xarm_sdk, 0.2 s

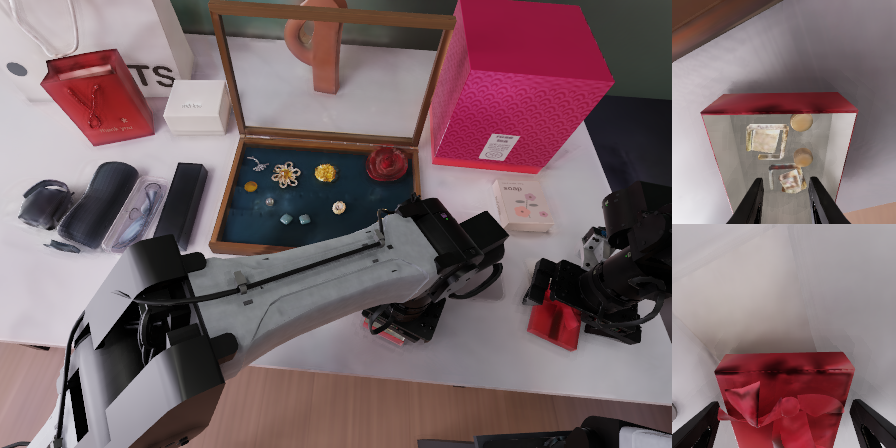R 199 -371 17, 0 0 -100, -51 -86 0, 94. L 198 -104 24, 0 1 -100, -51 -86 -1, 35. Camera 55 -1 553, 51 -5 -86, -5 -100 3
right.set_servo_cartesian([199.5, -370.9, 17.3, -179.8, 0.1, -30.4])
right.set_gripper_position(845)
left.set_servo_cartesian([197.7, -104.3, 23.6, -179.6, 0.6, -30.7])
left.set_gripper_position(310)

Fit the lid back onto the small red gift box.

right.set_servo_cartesian([199.4, -370.9, 17.6, -179.8, 0.1, -30.4])
right.set_gripper_position(848)
left.set_servo_cartesian([198.6, -101.0, 60.5, -179.8, 0.3, -30.2])
left.set_gripper_position(303)
